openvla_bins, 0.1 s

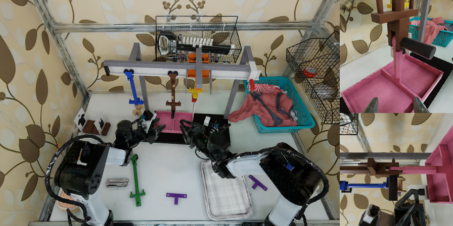R 54 48 835, -64 -59 49, 2 63 78, 33. L -42 46 892, 76 -41 51, 64 60 -48, 39. Camera 881, -2 -62 -78

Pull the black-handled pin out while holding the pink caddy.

124 126 130 128 128 128 86 132 126 130 128 128 128 105
